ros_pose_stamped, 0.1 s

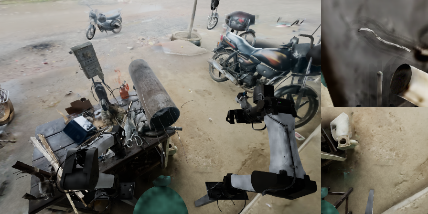R 273 -347 302, 44 3 -90, 3 -100 -2, 95. L 194 310 14, 0 -1 -100, 90 44 0, 26. Camera -124 41 850, 66 1 -75, 0 -100 -2
right_pose: {position: {x: 0.2727, y: -0.3471, z: 0.3024}, orientation: {x: -0.974, y: -0.013, z: -0.226, w: 0.013}}
right_gripper: {position: 0.0946}
left_pose: {position: {x: 0.1938, y: 0.3097, z: 0.0140}, orientation: {x: 0.529, y: 0.849, z: -0.002, w: 0.002}}
left_gripper: {position: 0.0262}

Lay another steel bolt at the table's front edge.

right_pose: {position: {x: 0.2726, y: -0.3471, z: 0.3025}, orientation: {x: -0.974, y: -0.013, z: -0.226, w: 0.013}}
left_pose: {position: {x: 0.1946, y: 0.3107, z: 0.0357}, orientation: {x: 0.531, y: 0.848, z: -0.003, w: -0.001}}
left_gripper: {position: 0.0264}
